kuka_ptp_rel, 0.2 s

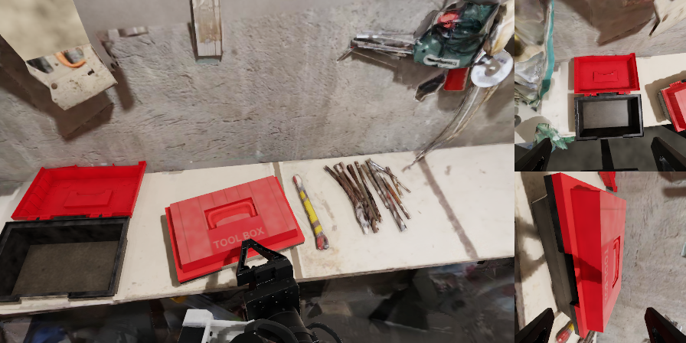R joints 76 85 34 11 50 -55, 204 -11 112, 86 30 -41, 40 10 91, 84. L joints 12 77 97 -83 7 11, 277 347 300, 47 -2 -88, -2 -100 2, 95. Camera 60 -13 555, 58 -1 -81, -2 -100 1

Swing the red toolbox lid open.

R: PTP_REL {A1 -0.16, A2 1.99, A3 -0.20, A4 2.88, A5 -0.64, A6 -1.74}
R: GRIP(83.8)
